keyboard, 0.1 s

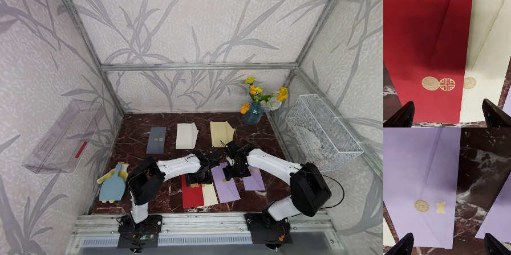R 226 828 327, -1 100 -3, 98 1 21, 85. L 31 838 298, -1 100 -3, 99 1 11, 84. Camera 886, 0 78 63, 100 0 0

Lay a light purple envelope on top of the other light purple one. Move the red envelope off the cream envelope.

R> a3 f1 L> a3 f1 s1
